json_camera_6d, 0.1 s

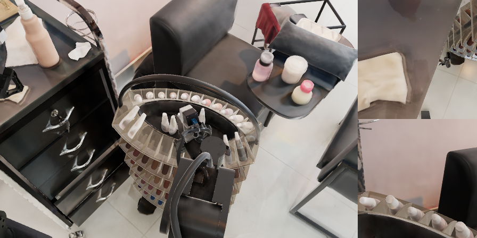R 4 -5 843, -41 -74 54, 91 -38 17, 13. L -396 -82 678, 15 12 98, 95 28 -17, 92. Camera 1522, 0 -54 -84
{"right": {"position": [0.004, -0.005, 0.843], "rotation": [-0.081, -0.557, -0.827, 0.909, -0.381, 0.168], "gripper": 0.013}, "left": {"position": [-0.396, -0.082, 0.678], "rotation": [0.292, -0.954, 0.074, 0.945, 0.276, -0.174], "gripper": 0.092}}

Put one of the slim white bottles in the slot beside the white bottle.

{"right": {"position": [0.012, -0.008, 0.804], "rotation": [-0.059, -0.503, -0.862, 0.907, -0.388, 0.164], "gripper": 0.007}, "left": {"position": [-0.396, -0.082, 0.678], "rotation": [0.291, -0.954, 0.074, 0.945, 0.275, -0.174], "gripper": 0.092}}
